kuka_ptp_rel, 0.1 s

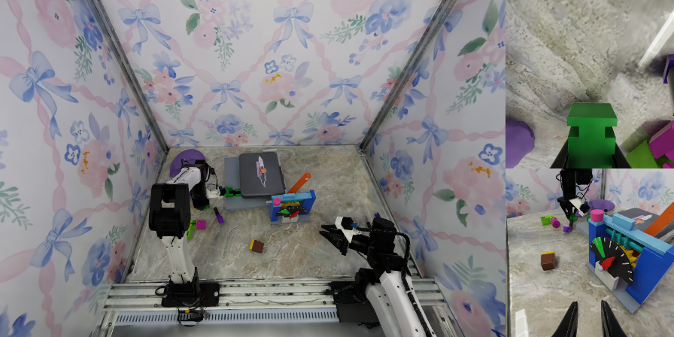R joints -8 28 12 -21 -63 -34, 180 -180 157, 49 83 -26, 86 -51 0, 23. L joints -1 115 79 -57 -7 69, 355 319 35, -4 12 -99, -94 -34 -1, 30. Camera -116 85 900, 62 -1 -78, -1 -100 0

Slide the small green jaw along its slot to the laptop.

R: GRIP(22.9)
L: PTP_REL {A1 -0.02, A2 -0.08, A3 -0.01, A4 -0.03, A5 -0.02, A6 0.01}
L: GRIP(17.3)
